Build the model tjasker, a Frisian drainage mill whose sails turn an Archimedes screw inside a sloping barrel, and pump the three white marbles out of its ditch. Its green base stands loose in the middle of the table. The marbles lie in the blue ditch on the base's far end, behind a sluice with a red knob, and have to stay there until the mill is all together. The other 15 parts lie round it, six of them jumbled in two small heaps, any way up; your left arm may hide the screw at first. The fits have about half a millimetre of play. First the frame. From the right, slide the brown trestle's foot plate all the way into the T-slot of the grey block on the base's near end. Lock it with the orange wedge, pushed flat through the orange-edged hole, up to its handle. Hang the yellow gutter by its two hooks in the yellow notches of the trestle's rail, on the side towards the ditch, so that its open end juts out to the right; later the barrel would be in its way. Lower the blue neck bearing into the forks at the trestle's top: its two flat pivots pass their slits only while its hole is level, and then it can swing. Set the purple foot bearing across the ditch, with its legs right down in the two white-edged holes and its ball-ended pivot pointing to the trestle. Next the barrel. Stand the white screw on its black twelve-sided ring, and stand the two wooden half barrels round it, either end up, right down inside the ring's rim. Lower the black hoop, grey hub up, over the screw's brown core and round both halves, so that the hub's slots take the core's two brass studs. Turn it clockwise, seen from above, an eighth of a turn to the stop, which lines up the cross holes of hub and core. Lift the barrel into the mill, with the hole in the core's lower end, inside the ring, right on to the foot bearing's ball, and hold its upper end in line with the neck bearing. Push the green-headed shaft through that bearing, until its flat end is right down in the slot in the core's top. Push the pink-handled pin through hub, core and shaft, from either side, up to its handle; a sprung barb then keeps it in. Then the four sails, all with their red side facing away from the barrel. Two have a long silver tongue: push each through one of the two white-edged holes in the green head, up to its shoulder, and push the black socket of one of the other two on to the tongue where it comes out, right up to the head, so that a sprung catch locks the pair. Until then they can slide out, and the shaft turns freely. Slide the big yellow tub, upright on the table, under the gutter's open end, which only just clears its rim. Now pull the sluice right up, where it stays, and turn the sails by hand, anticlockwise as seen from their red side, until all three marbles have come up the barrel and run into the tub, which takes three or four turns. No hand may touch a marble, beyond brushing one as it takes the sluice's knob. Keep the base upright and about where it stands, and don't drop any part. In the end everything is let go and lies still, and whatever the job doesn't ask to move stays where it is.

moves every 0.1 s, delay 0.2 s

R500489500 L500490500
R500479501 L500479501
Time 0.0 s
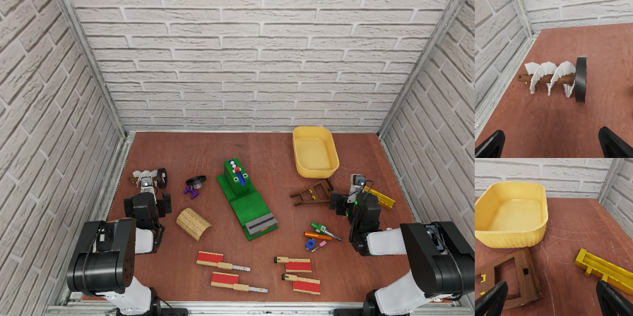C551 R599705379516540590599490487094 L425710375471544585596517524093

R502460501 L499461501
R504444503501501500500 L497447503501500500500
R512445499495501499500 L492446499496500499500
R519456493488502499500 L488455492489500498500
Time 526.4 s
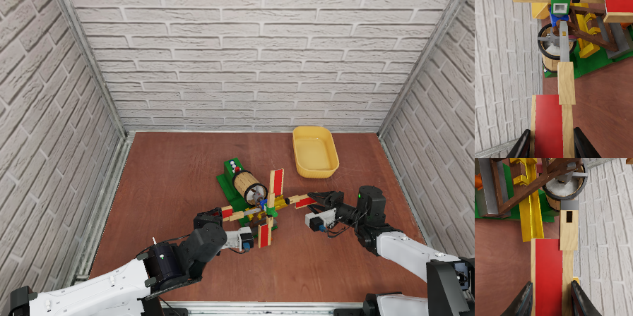C551 R560693363431536563493411544040 L489675340525547585501587452040

L509494501
L507492501
L506491501500502497500
L506491501500502497500
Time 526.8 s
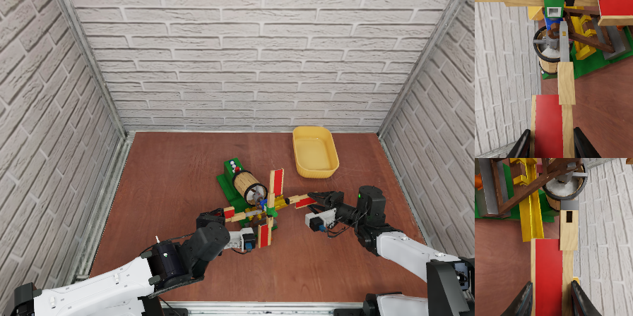C551 R560693363431536563493411544039 L490676340525548584500587450040

L506491501500502497500
L506491500
L505492500
L504495500
L502499500
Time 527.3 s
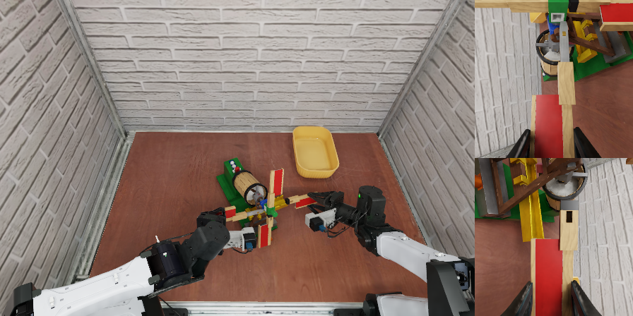C551 R560693363431536563493411544039 L491674340527548584501587451040

hold
hold
hold
hold
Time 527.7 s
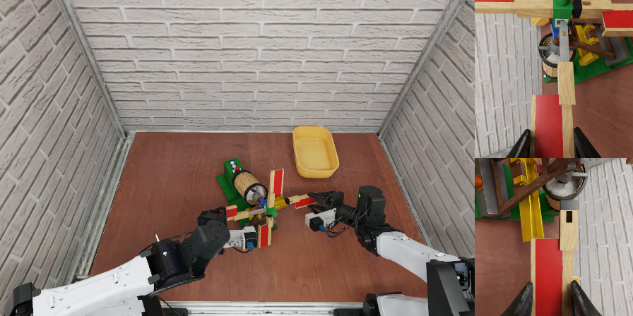C551 R560693363431536563493411544039 L492673340528547583501587450040

L499500502
L497499504500499501500
L498499504
L499499503
L499499502
hold
L499499501
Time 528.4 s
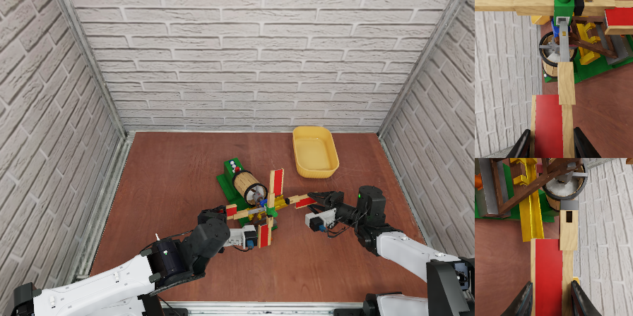C551 R560693363431536563493411544039 L492673341527548584501587450040

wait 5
L502500499
L504500497500501500500
L504500497
L503500498
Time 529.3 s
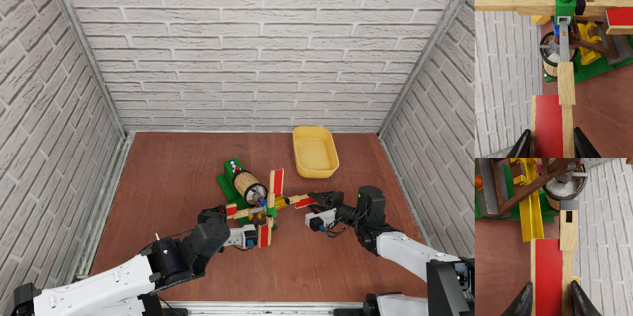C551 R560693363431536563493411544039 L492673341527548584501587450040

L504501499
L505501500
L506501500
L507501500
